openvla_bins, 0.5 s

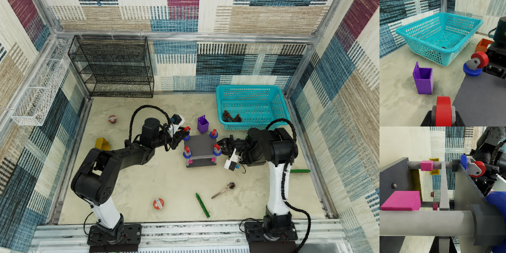R 106 94 1035, -100 4 -4, 1 -58 -81, 5. L -19 22 992, 80 -23 55, 54 68 -50, 19. Camera 982, 1 -57 -82

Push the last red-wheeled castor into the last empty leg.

128 128 128 128 128 128 0 128 133 136 128 128 128 0
